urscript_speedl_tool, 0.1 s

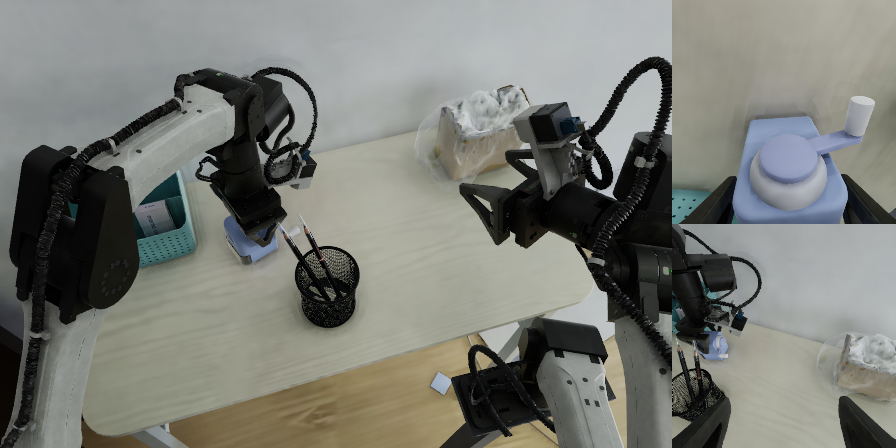R 187 487 380, -59 35 73, 78 1 62, 78. L -128 680 431, 2 99 -11, 57 -10 -82, 70. Camera 740, 0 84 54, 100 0 0

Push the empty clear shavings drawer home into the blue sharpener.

speedl(in_tool([0.000, 0.000, 0.000, 0.00, 0.00, 0.00]), a=5) # right
rq_move(44) # right
speedl(in_tool([-0.020, 0.016, -0.084, -0.04, -0.07, 0.00]), a=5) # left
rq_move(41) # left
